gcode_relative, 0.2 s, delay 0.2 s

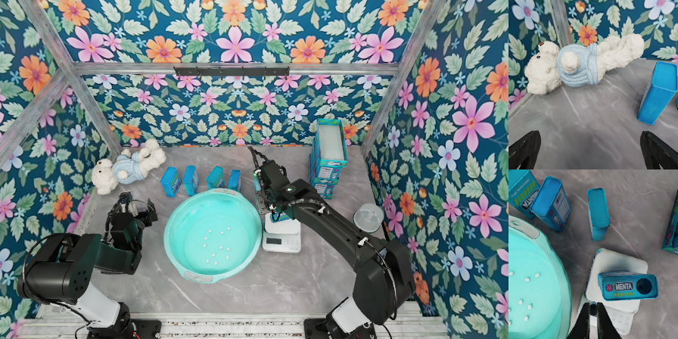R 342 -116 187, 53 11 -84, 21 -98 1, 8. L 378 350 106, 93 28 -24, 28 -96 -6, 94. Camera -112 -61 905, 63 -1 -78, -1 -100 0

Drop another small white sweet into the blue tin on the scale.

T1 G91 G1 X7.3 Y-23.8 Z-3.7 A0.4 B-0.9 C1.0 S0.6
